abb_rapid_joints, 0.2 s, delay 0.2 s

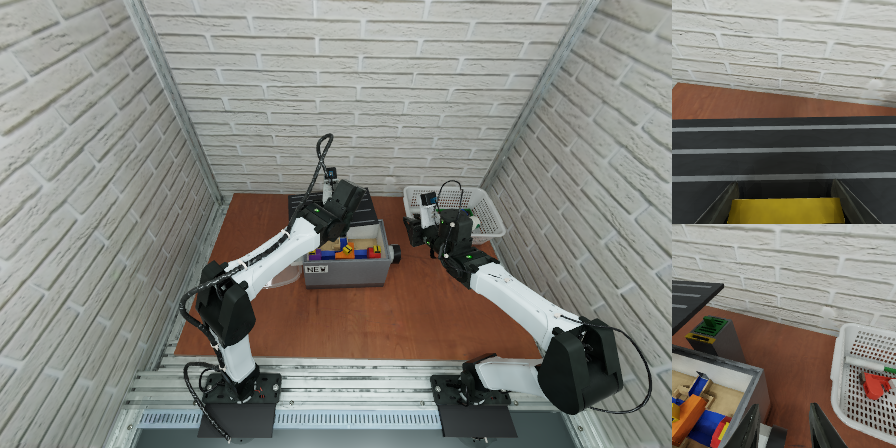R joints 20 74 52 2 0 0, 400 -165 265, 89 31 -34, 33 -94 0, 36. L joints -41 101 96 -36 -39 -30, 428 78 298, 86 9 -50, 13 -99 3, 64. Camera -140 71 865, 65 -1 -76, 0 -100 2
T_ROB_R: MoveAbsJ [19.5,73.7,51.8,2.2,0.1,-0.2], vmax, fine, tool0;
T_ROB_R: g_MoveTo 35.7;
T_ROB_L: MoveAbsJ [-40.8,100.6,96.1,-35.7,-39.2,-30.0], vmax, fine, tool0;
T_ROB_L: g_MoveTo 64.3;

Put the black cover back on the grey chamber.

T_ROB_R: g_MoveTo 35.9;
T_ROB_L: MoveAbsJ [-48.0,99.7,83.7,-26.3,-43.1,-31.8], vmax, fine, tool0;
T_ROB_L: g_MoveTo 50.5;
